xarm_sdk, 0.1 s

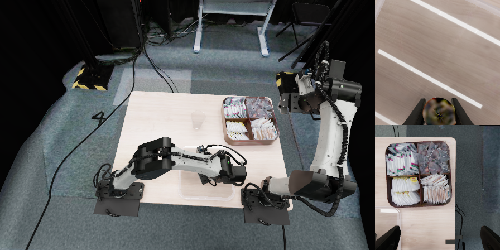R 270 -354 302, 45 0 -89, 1 -100 1, 94. L 100 -57 28, 36 16 -92, 46 -89 3, 30. Camera -186 20 909, 51 2 -86, 5 -100 1
right.set_servo_cartesian([269.9, -354.2, 302.5, 179.7, -26.8, 0.8])
right.set_gripper_position(850)
left.set_servo_cartesian([99.6, -57.2, 28.1, 178.3, -23.3, 28.4])
left.set_gripper_position(272)

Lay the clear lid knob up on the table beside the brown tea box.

left.set_servo_cartesian([96.7, -45.9, 21.0, 180.4, -25.2, 27.5])
left.set_gripper_position(0)
